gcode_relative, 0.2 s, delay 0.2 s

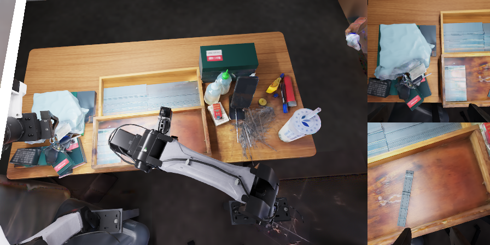R 238 19 169, 44 -11 -89, -25 -97 -1, 45. L 277 346 303, 49 0 -87, 1 -100 0, 92. Camera 55 -40 857, 33 -1 -94, -6 -100 -1

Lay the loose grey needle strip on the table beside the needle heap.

T1 G91 G1 X-2.5 Y22.0 Z-15.4 A-0.2 B-0.1 C-0.9 S43.7
